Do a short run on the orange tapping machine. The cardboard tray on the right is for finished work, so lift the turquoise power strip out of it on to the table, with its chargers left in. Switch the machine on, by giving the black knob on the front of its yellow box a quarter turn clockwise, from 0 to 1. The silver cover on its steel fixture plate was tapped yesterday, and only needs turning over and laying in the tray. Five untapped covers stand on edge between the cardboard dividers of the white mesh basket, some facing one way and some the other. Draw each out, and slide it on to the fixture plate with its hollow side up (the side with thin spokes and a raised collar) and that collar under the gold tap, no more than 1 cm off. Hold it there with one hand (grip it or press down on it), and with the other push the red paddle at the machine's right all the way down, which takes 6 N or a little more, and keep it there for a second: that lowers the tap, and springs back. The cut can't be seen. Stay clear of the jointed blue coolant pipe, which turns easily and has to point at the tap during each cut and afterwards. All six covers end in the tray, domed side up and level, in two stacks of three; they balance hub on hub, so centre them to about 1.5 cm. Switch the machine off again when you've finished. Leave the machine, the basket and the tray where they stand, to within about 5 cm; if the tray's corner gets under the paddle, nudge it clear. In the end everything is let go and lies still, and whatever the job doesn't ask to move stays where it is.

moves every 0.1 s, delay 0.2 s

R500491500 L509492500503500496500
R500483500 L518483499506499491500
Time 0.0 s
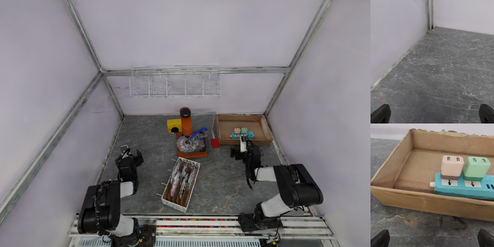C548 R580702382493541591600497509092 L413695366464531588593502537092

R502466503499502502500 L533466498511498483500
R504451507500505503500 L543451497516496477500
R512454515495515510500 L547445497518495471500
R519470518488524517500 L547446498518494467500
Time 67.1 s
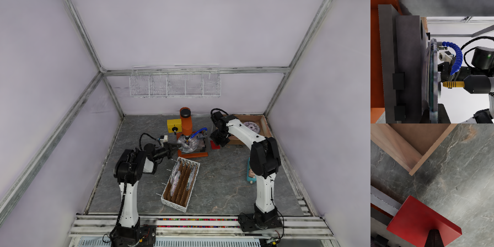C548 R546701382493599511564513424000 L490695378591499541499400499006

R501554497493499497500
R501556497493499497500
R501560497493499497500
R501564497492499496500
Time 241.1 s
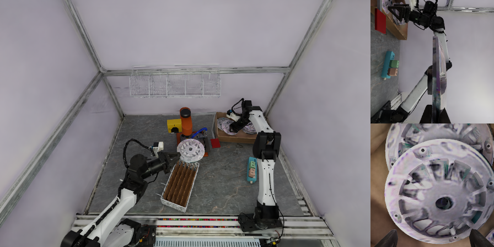C548 R583708422477594527577500563073 L492653339589502546500400503006

R512504490494498496492
R515505489494498495489
R517507486493498494492
R517506485492498494488
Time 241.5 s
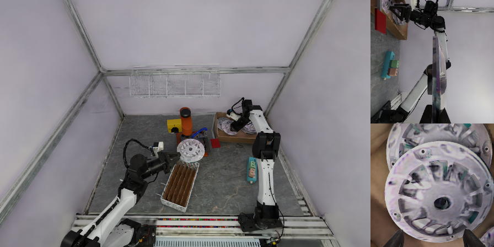C548 R584708422478594526576500565060 L492653339589502546500400503006

R517506487493498494492
R517506486493498494489
R518506485492497493492
R514505487493498494500
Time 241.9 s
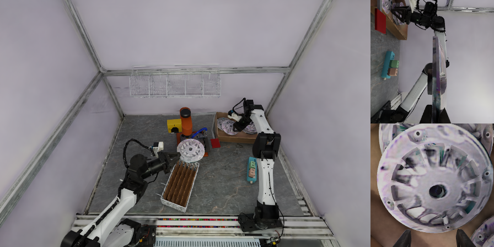C548 R587708420480596522574500567046 L492653339589502546500400503006

R510504490495499495500
R507505489495500497500
R506504491495500497500
R506504491496500498500
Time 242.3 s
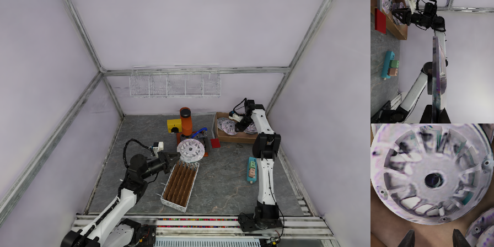C548 R590709419483597520572499569040 L492653339589502546500400503006

R506504492496501498500
R505504493497501498500
R504502494498501498500
R502501496
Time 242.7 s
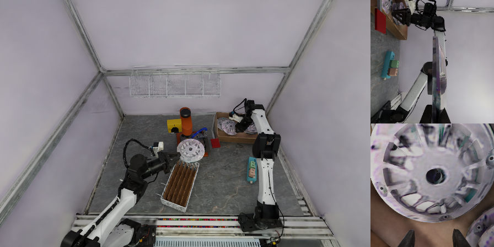C548 R591709418484597517572499569040 L492653339589502546500400503006

R501496500
R500492503
R499491503
R499492503
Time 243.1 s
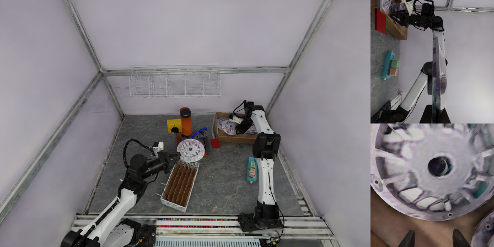C548 R591712416486598514573501569040 L492653339589502546500400503006

R499492503
R499492503
R499492503
R499493502
R499494502
R500498501
hold
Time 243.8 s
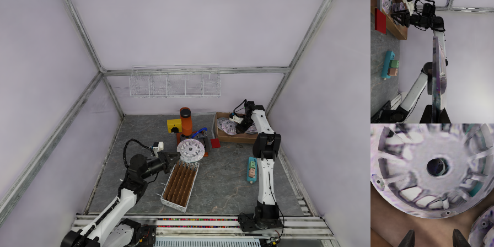C548 R591710417486598516573500569040 L492653339589502546500400503006

R499504499
R499504499
R499504499
R500503499
R500503499
R500503499
R500503500
R500503500
R500507500
R499511500
R499515499
R500515500
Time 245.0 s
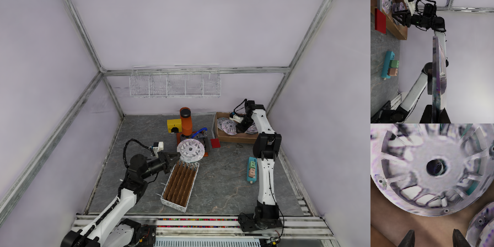C548 R591710417486598516573499569040 L492653339589502546500400503006

R500511502
R500508503
R500505503
R500502503
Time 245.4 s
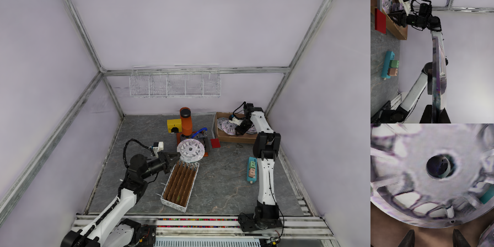C548 R591716416486598514573501569040 L492653339589502546500400503006

R500500503
R500502501
R500503501
R500502501
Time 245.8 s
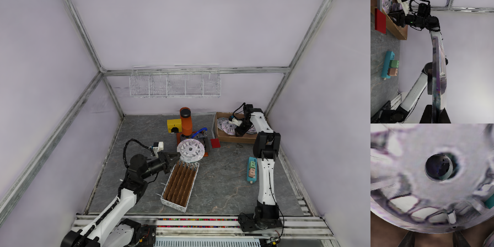C548 R591717416486598514573501569040 L492653339589502546500400503006

R498502503
R497502504501500502500
R496502505
R496502507502500502500
R494503508503500503500
R494504507502500503500
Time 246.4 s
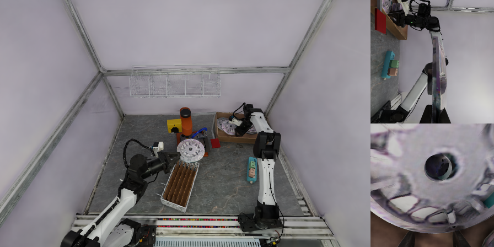C548 R591717416486598515573500568040 L492653339589502546500400503006

R493505507502500504500
R492505508502500504500
R491505509503501504513
R489505509503502504513
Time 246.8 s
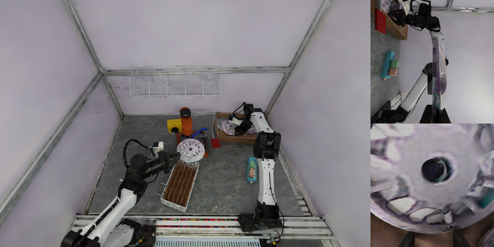C548 R591716417485597517574500568040 L492653339589502546500400503006

R488506508502503503519
R486506506501504503513
R486507504500504503517
R486507503500504503511
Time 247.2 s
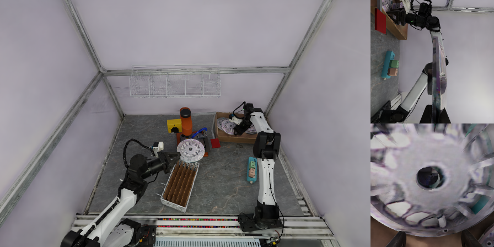C548 R591716419485597520576499565061 L492653339589502546500400503006

R485507503500504503514
R486507503500505502509
R484507503500504502513
R484507503500504502509
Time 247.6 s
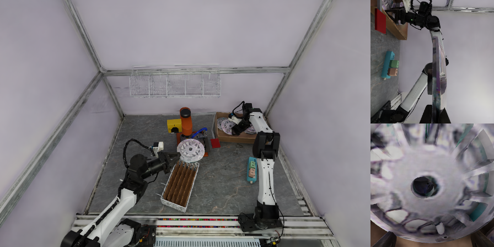C548 R589716421485596522579499561080 L492653339589502546500400503006

R486507503500503501505
R490507502
R491507501
R492507501
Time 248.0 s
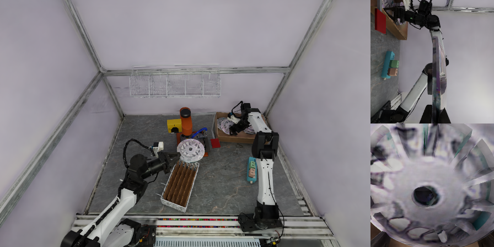C548 R587716421484596523582500557091 L492653339589502546500400503006

R492507501
R492507501
R492507501
R493507501
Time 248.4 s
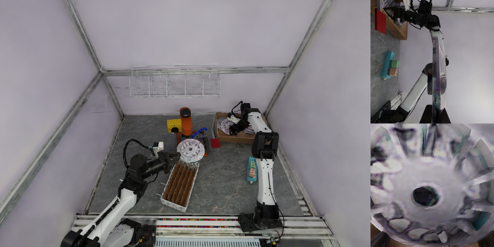C548 R587716421484596523582500557091 L492653339589502546500400503006

R493507501
R495507500
R496507499
R497507499
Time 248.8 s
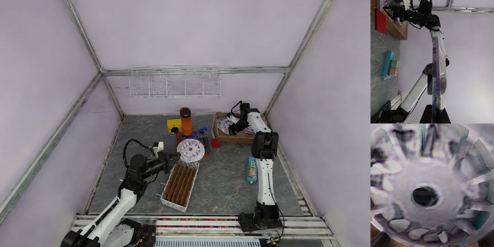C548 R586716422485596524582499557091 L492653339589502546500400503006

R497507498
R497507498
R497507498
R497507498
R497507498
R497507498
R497507498
R497507498
R498507497498498500500
R499506496497498500500
R499506495496497499500
R500506494495497498500
R501506493494496498500
R505506491493496497500
R507507491493497497500
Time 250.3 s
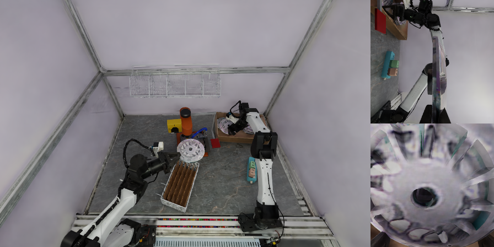C548 R585715422485596523582499558091 L492653339589502546500400503006

R507508491494497497500
R507509491494497498500
R507510491495497498500
R507510492495498498500
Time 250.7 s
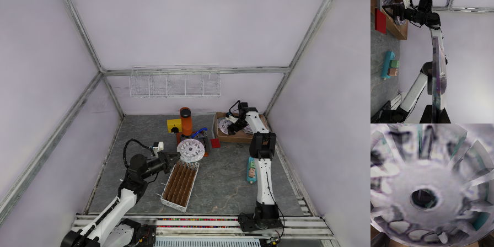C548 R584716422486597522581499559091 L492653339589502546500400503006

R507512492495498498500
R507512491495498498500
R507512491495498498500
R507512491495498498500
R507512491495498498500
R507512491495498498500
R507511491495498498500
R507511492495498499500
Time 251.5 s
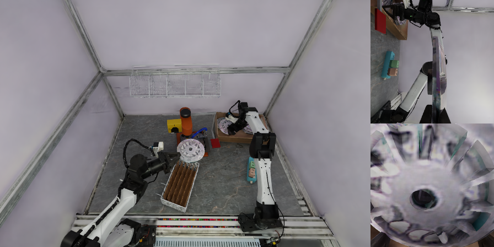C548 R584716422486597521581499559091 L492653339589502546500400503006

R507511493496499499500
R507511493496499499500
R506511493496500499500
R506510493496500499500
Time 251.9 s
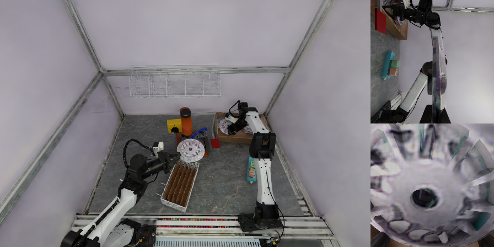C548 R584716422486597521580498560091 L492653339589502546500400503006

R506510493496501499500
R506510493496501499500
R506510493496501499500
R506510493496501499500
R506510493496501499500
R506510493496501499500
R506510495496501499500
R506509497497501500500
R506509499
R506509501498502500500
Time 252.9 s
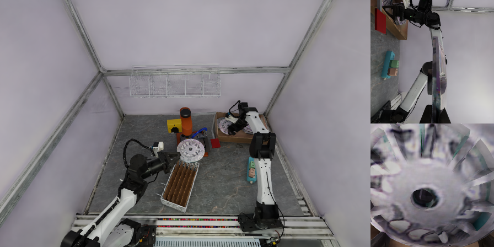C548 R584716422486597521579498561091 L492653339589502546500400503006

R506508503499502501500
R506508504
R506506504
R505504505500502501500
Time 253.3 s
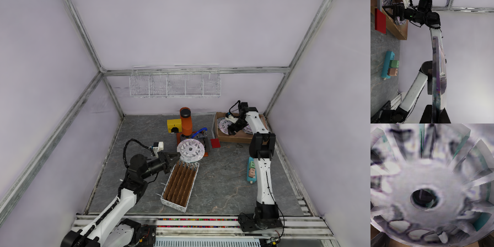C548 R584716422485597520579499561091 L492653339589502546500400503006

R506501504
R506498504
R506496504
R505493504
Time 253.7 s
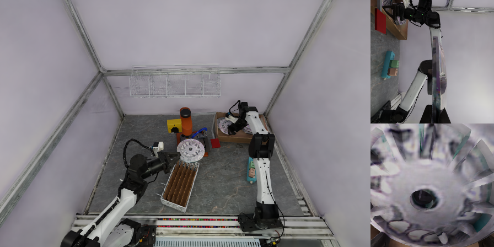C548 R584716422485597519579500561091 L492653339589502546500400503006

R506491503
R507489502
R508488501
R508486501502502500500
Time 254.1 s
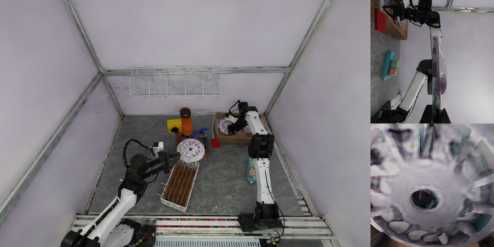C548 R584716422485597518579501561091 L492653339589502546500400503006

R509485499
R510484498501503499500
R510484498
R510483499501503499500
R509483501502503500500
R508482503503503500500
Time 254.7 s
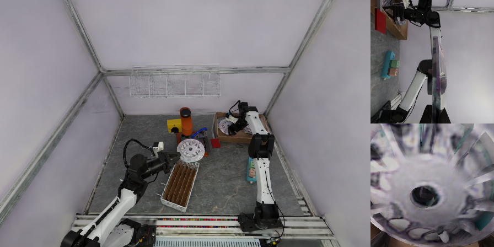C548 R585716421486598516579501561091 L492653339589502546500400503006

R508482505504503500500
R508481506505503501500
R507482507505503501500
R504483506505502501500
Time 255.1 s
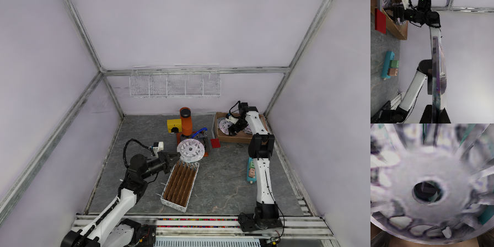C548 R586716420486598515579502561091 L492653339589502546500400503006

R501483506505501501500
R498485505504501501500
R497486504503500501500
R497486503503500501500
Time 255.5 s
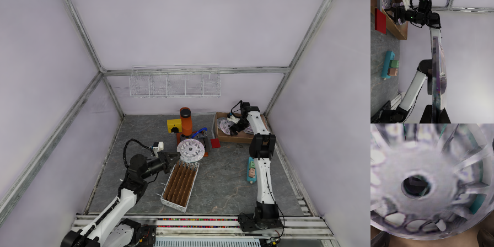C548 R588716420486598516580502560091 L492653339589502546500400503006

R497489502
R497496499
R498502497
R499506497
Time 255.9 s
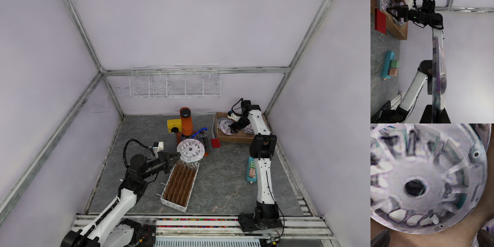C548 R588711422486597521580499559091 L492653339589502546500400503006

R500506497
R499506498
R500506498
R500506498
R500506499
R500505499
R500503500
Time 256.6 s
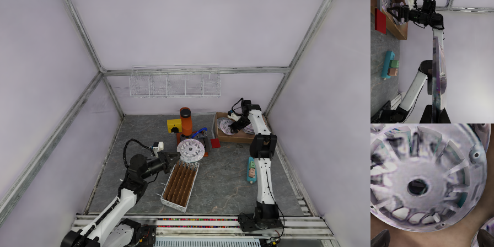C548 R587711422485597520580500559091 L492653339589502546500400503006

R500503500
R498503498
R496503496499500499500
R495500495499499499500
R494489499
